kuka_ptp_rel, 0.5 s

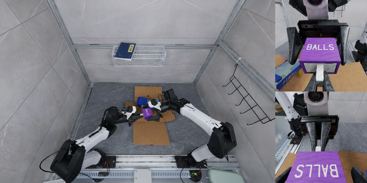R joints 29 88 70 -33 -63 -48, 242 -3 237, -18 92 -35, 98 18 -3, 91. L joints -29 69 28 36 52 4, 229 36 229, 18 -98 -5, -98 -18 1, 9. Camera -114 64 889, 64 -1 -77, 0 -100 1

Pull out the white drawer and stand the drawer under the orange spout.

R: PTP_REL {A1 -0.17, A2 -0.21, A3 -0.38, A4 0.63, A5 -0.21, A6 0.37}
R: GRIP(45.1)
L: PTP_REL {A1 0.27, A2 0.16, A3 0.05, A4 -0.19, A5 0.29, A6 -0.05}
L: GRIP(0.0)
